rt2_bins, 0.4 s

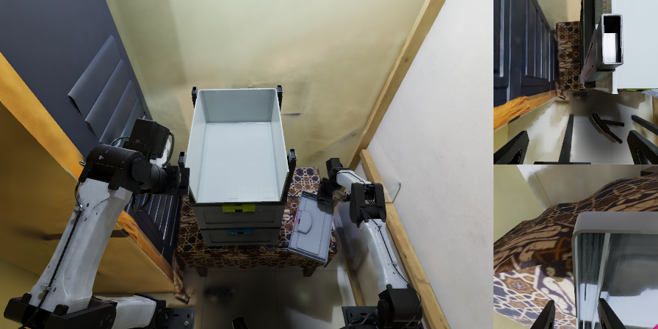R 560 -293 33, 19 17 -97, -93 35 -12, 42. L 277 267 558, 45 2 -89, 1 -100 -2, 95. Camera -94 55 1103, 62 1 -78, 0 -100 -1

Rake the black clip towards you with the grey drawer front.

0 128 128 127 128 129 128 145 128 128 128 128 128 128 0
